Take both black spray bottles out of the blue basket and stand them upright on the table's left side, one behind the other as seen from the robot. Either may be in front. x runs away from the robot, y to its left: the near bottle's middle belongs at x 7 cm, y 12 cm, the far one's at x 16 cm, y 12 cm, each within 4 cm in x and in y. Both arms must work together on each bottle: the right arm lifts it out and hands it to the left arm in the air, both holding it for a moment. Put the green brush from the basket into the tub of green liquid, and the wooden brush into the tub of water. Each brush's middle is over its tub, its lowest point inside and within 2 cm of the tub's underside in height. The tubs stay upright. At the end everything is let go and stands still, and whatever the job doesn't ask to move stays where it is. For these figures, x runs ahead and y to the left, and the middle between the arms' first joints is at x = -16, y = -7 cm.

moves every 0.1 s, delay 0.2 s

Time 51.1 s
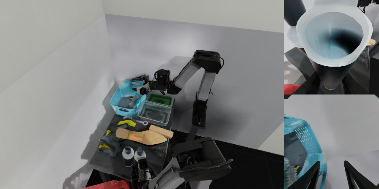C544 R488663447402509520498405532062 L498692336477533592597503524047

R502513519494510474500 L533503508510500486490
R505524518493510469500 L533503508510500486490
R508532517493509465500 L531502507509500487490
R511533516493509464500 L529501507508500487490
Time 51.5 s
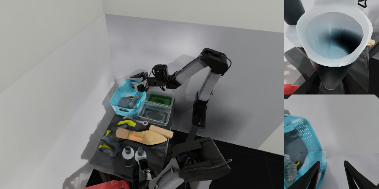C544 R486660448405522521486407534062 L499692336477532592597502523047

R513531516493509465500 L528501507508500487490
R515531515494509465500 L529501507508500486490
R515534514494509464500 L529501507508500486490
R516539514494508462500 L528501507508500486490
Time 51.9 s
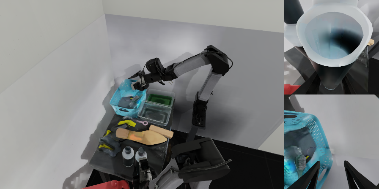C544 R485662449414547518463416540062 L500692336477532592597503523047

R518541513494508461500 L529501507508499485490
R520538511494507461500 L528501507508499485490
R521536511494507462500 L529501507508499485490
R522534510495507462500 L527501507508500486490
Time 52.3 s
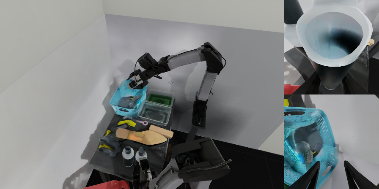C544 R484666450429569515443432546062 L500692336477532592597503523047

R524534509495506461500 L527500507508500486490
R526533509495506461500 L527500507508499486490
R528532508495505460500 L527500507508499486490
R530531507495505460500 L527500507508499486490
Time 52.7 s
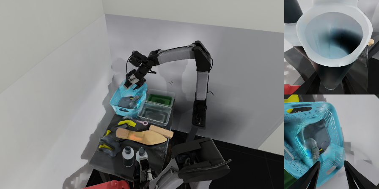C544 R483670450449586509428452550062 L500692336477532592597503523047

R531528506496505463500 L526500507508500486490
R533526506497504466500 L526500507508500487490
R533522505499504472500 L526500506508499487490
R531518506501504478500 L526499507508499486490
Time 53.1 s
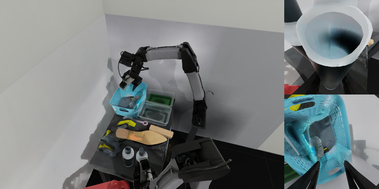C544 R482674451471596503419474552062 L500693336477532592597502523047

R528516506503504482500 L526499507508499486490
R523515508503504485500 L526500507508500487490
R520514509504504487500 L526500507508500487490
R519513509504504487500 L526500507508500487490
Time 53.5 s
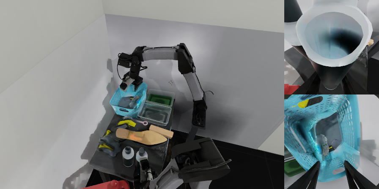C544 R485675450481598500417483553062 L500693336477532592597502523047

R518513509504504487500 L526499507508499487490
R518513509504504487500 L526500507508499487490
R518513509504504488500 L526500507508500487490
R517513509504503488500 L525499506508500487490
R517513509504503488500 L525499506508500487490
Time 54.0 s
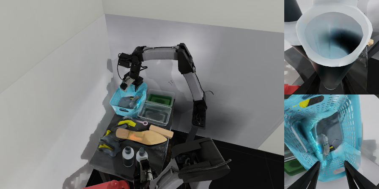C544 R486675450482598500417484553062 L501693336477532592597502523047

R517514509504503488500 L525499506508499487490
R517514509504503488500 L524499506508499486490
R517513509504503488500 L524499506508499486490
R517513509504503488500 L524499506508499487490
